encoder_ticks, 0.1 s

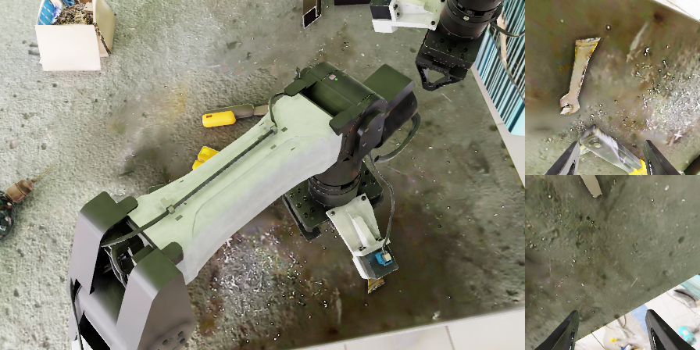R joints 6 125 114 -73 -7 -49, 444 -241 121, 9 14 -99, 82 -57 0, 63. L joints -54 135 123 -82 0 108, 257 -45 86, -4 6 -100, -30 95 7, 60. Camera 3 -3 718, 48 5 -88, -15 -98 -14
2120,3472,3342,1219,1967,1488,63,1433,3580,3442,1112,2046,3277,60

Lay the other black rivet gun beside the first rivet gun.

2120,3472,3342,1219,1967,1488,64,1485,3547,3418,1143,2048,3152,67
